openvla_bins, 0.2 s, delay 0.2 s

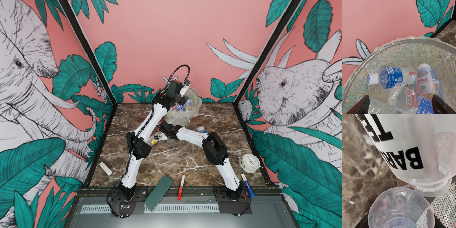R -12 164 968, -10 18 98, -20 -97 16, 60. L 68 -128 829, 37 -29 89, 76 64 -11, 74. Camera 890, 0 -63 -78

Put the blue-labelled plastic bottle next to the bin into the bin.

129 123 106 130 124 133 152 115 133 121 122 127 129 213
